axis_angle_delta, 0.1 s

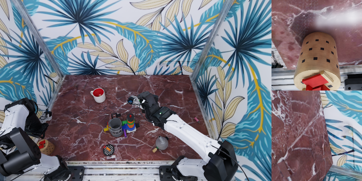R 339 -149 239, 84 -3 -54, 52 -21 83, 57. L 164 445 125, -20 8 -98, -14 -99 -6, 18. Camera -109 -65 883, 62 -1 -78, 0 -100 1

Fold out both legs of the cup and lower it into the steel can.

right position: 0.0 0.0 0.0; rotation: 0.49 -0.87 0.00 0.1; gripper: 5.8
left position: -1.2 0.1 -0.3; rotation: -0.69 0.70 -0.20 4.7; gripper: 1.8
